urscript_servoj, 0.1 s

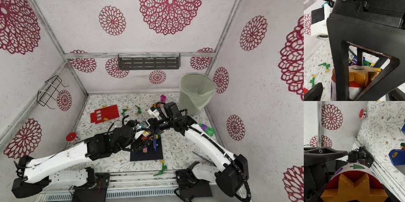R joints 30 71 62 -34 -57 40, 189 -25 290, -9 92 -38, 26 -35 -90, 71. L joints -69 69 66 -32 -21 6, 184 -11 296, 62 -58 -52, -78 -55 -30, 92. Camera -116 -46 884, 65 -3 -76, -4 -100 0
servoj([0.5315, 1.2387, 1.0791, -0.5994, -1.0012, 0.7014]) # right
rq_move(63) # right
servoj([-1.2003, 1.2007, 1.1515, -0.5539, -0.3728, 0.1015]) # left
rq_move(8) # left

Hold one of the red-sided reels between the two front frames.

rq_move(173) # right
servoj([-1.1824, 1.2326, 1.1517, -0.5220, -0.3387, 0.1143]) # left
rq_move(7) # left
